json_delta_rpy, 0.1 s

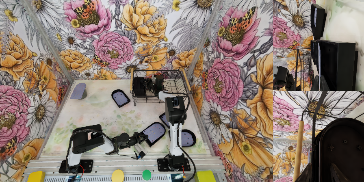R 587 -131 144, 65 71 -26, -1 -33 -94, 35. L 158 -142 57, 32 -92 -22, -13 19 -97, 4. Camera -125 -78 890, 64 0 -77, -1 -100 -1

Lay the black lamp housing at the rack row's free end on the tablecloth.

{"right": {"position": {"x": 0.0, "y": 0.3, "z": 0.8}, "rotation": {"roll": 0.3, "pitch": -0.1, "yaw": 0.1}, "grip": 0.00}, "left": {"grip": 0.18}}
